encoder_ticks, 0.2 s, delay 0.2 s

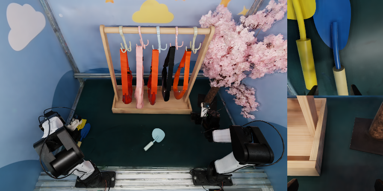R joints -3 89 20 40 -2 -1, 375 -324 70, 88 -2 -47, -3 -100 -1, 96. L joints 42 87 54 -54 7 56, 206 460 67, 12 -5 -99, -26 -97 2, 41. Camera -129 62 870, 64 -1 -77, -1 -100 1
2013,3060,2281,2506,2021,2040,96,2521,3036,2659,1430,2131,2682,41

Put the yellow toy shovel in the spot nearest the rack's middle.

2013,3060,2281,2506,2021,2040,96,2561,3069,2722,1420,2150,2718,42
